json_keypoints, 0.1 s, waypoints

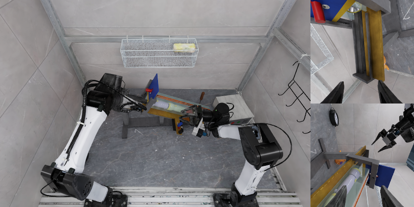R 348 -66 238, 2 100 4, -2 -4 100, 54. L 383 226 333, 69 -3 -72, -67 35 -66, 55. Camera -114 72 896, 63 0 -77, -1 -100 0
{"right": {"points": [344.5, -186.1, 232.7, 348.2, -64.6, 201.3, 346.9, -67.9, 274.9]}, "left": {"points": [299.7, 230.3, 419.7, 357.7, 239.8, 308.5, 407.9, 213.1, 357.9]}}

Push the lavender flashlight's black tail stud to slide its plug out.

{"done": true}
